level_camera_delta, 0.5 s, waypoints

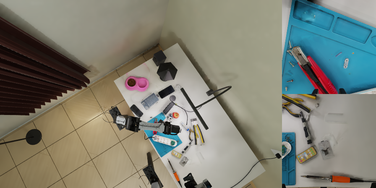R 349 1051 -442, 39 88 26, 53 1 -85, 95. L 168 1267 -91, -2 100 3, 80 4 -60, 24. Camera 1360, -1 99 14, 100 1 0

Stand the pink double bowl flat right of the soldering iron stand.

R500500500 L368470656496461498501
